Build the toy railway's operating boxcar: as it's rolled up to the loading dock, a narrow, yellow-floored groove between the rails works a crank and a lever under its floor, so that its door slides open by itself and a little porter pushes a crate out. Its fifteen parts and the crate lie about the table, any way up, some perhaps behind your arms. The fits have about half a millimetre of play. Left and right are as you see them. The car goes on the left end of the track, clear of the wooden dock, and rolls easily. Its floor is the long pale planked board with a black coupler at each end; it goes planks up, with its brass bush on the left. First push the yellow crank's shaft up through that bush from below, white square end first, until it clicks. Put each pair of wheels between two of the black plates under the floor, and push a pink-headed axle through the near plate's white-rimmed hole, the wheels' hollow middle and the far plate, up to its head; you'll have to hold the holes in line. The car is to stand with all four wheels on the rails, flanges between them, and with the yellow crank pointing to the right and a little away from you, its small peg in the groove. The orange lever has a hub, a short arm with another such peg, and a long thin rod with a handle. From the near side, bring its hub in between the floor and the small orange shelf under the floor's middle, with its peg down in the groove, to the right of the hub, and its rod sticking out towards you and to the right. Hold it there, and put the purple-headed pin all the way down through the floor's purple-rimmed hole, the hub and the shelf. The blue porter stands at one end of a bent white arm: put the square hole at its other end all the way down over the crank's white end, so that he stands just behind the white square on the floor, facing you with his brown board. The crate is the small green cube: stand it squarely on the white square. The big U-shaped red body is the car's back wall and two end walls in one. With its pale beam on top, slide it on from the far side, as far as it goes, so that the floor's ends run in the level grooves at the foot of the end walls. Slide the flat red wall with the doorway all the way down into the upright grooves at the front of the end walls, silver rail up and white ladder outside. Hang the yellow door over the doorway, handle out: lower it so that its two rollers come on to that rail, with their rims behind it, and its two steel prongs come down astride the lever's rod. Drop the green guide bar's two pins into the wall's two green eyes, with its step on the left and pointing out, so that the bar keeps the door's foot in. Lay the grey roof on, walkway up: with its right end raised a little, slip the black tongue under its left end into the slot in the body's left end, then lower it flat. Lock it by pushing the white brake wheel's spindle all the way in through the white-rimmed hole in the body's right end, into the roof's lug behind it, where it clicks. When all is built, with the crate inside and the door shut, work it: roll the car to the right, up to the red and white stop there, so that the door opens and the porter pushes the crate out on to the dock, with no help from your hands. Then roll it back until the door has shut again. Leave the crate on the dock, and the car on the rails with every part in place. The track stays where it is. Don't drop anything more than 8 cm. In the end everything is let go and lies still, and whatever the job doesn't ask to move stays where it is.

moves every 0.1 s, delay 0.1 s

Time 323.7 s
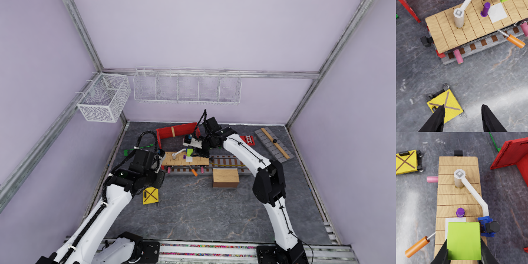C550 R493683366433575504503498600029 L461675334518586547593501464041

R493517492495495504490
R492514493495496505490
R492512493496496505490
R493512493495496504490
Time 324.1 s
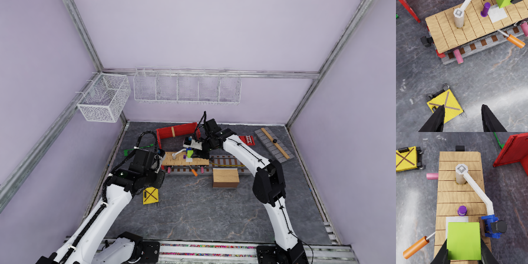C550 R493685366434575503503498600029 L461675334518586547593501464041

R493511492495496504490
R493508493496496504490
R495508495496497503490
R497507496497498502490
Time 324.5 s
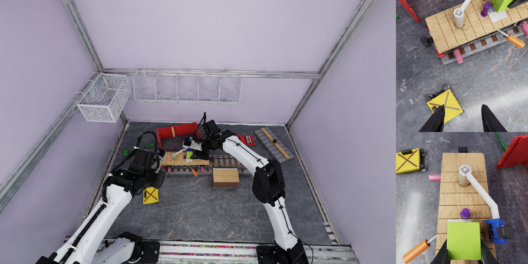C550 R492687365431573500501501600029 L461675334518586547593501464041

R499504497
hold
hold
R500498501
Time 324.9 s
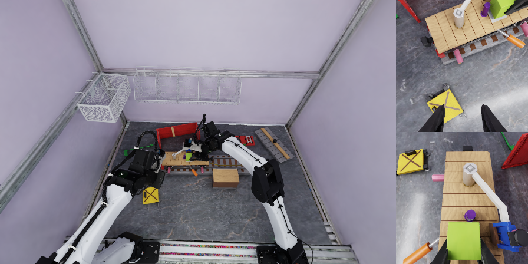C550 R492689363430572497499503600029 L461675334518586547593501464041

R500498501
R500498501
R500498501
R500498501
R500498501
R500498501
R500498501
R500498501
R500498501
R500498501
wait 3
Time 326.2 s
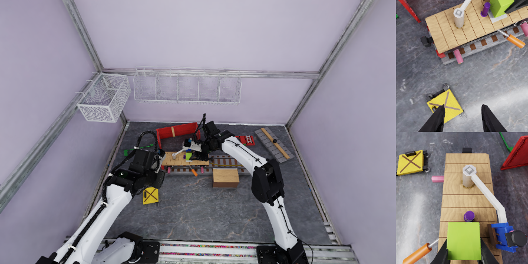C550 R491688364430571497499503600029 L461675334518586547593501464041

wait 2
R500502501501500500490
R500504501502500500490
R500507500
R501509499
R501508497
R501503498
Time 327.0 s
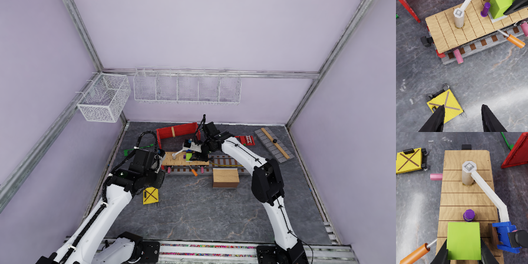C550 R492690364431572498499503600029 L461675334518586547593501464041

hold
hold
R502500499
R502500499
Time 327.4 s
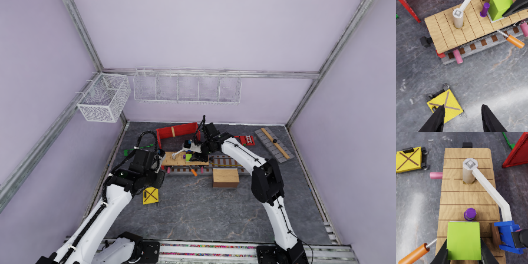C550 R491691364430572498499502600029 L461675334518586547593501464041

R502499499
R502499499
R502499499
R502500499
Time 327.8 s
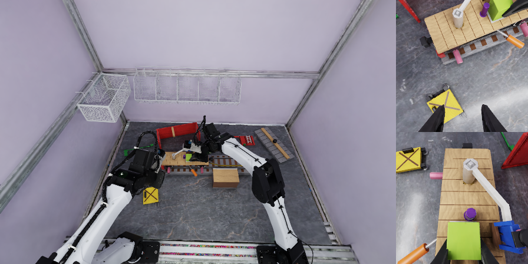C550 R491691364430571498499501600029 L461675334518586547593501464041

R502500499
R502500499
hold
hold
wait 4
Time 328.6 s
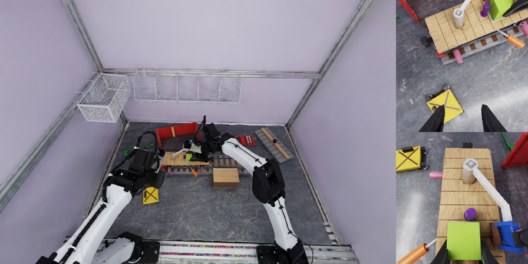C550 R492691364430572499499501600029 L461675334518586547593501464041

hold
R500500499499500499514
R500500500499500500510
R500500500499500500509
